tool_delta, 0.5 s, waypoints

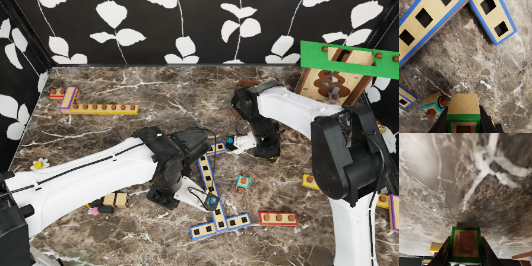R 210 686 351, 38 92 -10, 19 3 98, 31. L -70 631 212, 0 100 3, -41 2 -91, 31. Camera 712, -1 85 53, 100 1 0

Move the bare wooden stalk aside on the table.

R508507506497502501469 L500500499500500500469
